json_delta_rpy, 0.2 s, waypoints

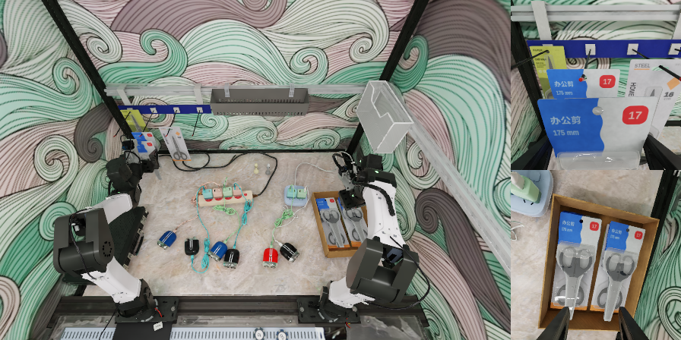R 317 -407 182, 30 -7 -95, 23 -96 14, 46. L 516 389 251, 100 1 -7, 1 -100 -1, 84. Camera -108 -69 883, 64 1 -77, 0 -100 -1

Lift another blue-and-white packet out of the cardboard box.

{"right": {"position": {"x": -12.9, "y": -6.3, "z": -9.5}, "rotation": {"roll": 4.3, "pitch": 6.1, "yaw": -4.7}}, "left": {"position": {"x": -1.0, "y": -0.1, "z": 8.6}, "rotation": {"roll": 0.1, "pitch": -2.0, "yaw": -0.5}, "grip": 0.82}}
